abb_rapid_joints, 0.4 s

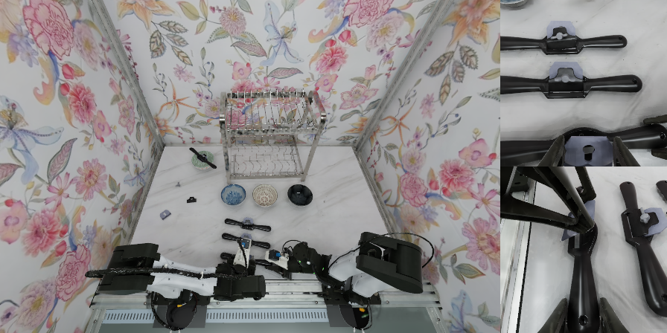R joints 65 89 7 50 -13 -9, 101 -10 13, 16 83 -53, 98 -18 2, 29. L joints -91 74 28 -24 -44 -69, 113 74 51, 70 -26 -67, -28 -96 8, 43. Camera -113 69 887, 62 -1 -78, 0 -100 1
T_ROB_R: MoveAbsJ [64.6,88.9,6.9,49.9,-12.7,-8.8], vmax, fine, tool0;
T_ROB_R: g_MoveTo 28.7;
T_ROB_L: MoveAbsJ [-91.1,73.8,28.4,-24.4,-44.4,-68.6], vmax, fine, tool0;
T_ROB_L: g_MoveTo 42.6;

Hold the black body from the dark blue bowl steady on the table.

T_ROB_R: MoveAbsJ [64.7,89.0,7.0,48.8,-12.6,-8.7], vmax, fine, tool0;
T_ROB_R: g_MoveTo 0.0;
T_ROB_L: MoveAbsJ [-90.5,74.6,26.9,-18.8,-46.3,-66.8], vmax, fine, tool0;
T_ROB_L: g_MoveTo 30.5;
